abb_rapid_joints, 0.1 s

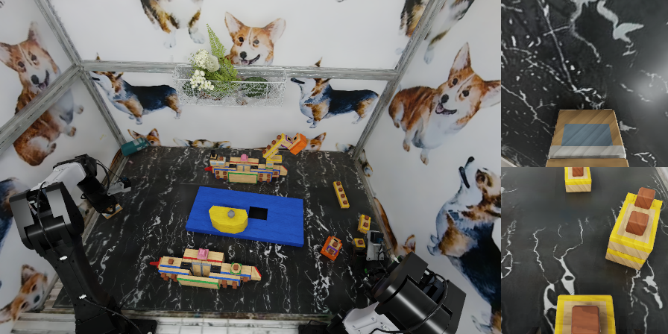R joints -52 91 12 39 -42 -29, 264 -452 20, 87 -1 -50, -1 -100 0, 53. L joints 26 129 102 -63 0 66, 388 491 26, 0 0 -100, -64 -76 0, 31. Camera -49 -51 803, 65 0 -76, 2 -100 2
T_ROB_R: MoveAbsJ [-51.6,91.1,11.6,39.0,-41.6,-29.1], vmax, fine, tool0;
T_ROB_R: g_MoveTo 53.3;
T_ROB_L: MoveAbsJ [26.3,129.0,102.3,-63.4,-0.3,66.3], vmax, fine, tool0;
T_ROB_L: g_MoveTo 31.3;

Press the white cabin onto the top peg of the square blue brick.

T_ROB_R: MoveAbsJ [-52.1,90.0,11.6,37.5,-42.0,-29.5], vmax, fine, tool0;
T_ROB_R: g_MoveTo 54.0;
T_ROB_L: MoveAbsJ [26.2,128.5,102.4,-63.9,-0.3,66.1], vmax, fine, tool0;
T_ROB_L: g_MoveTo 0.0;
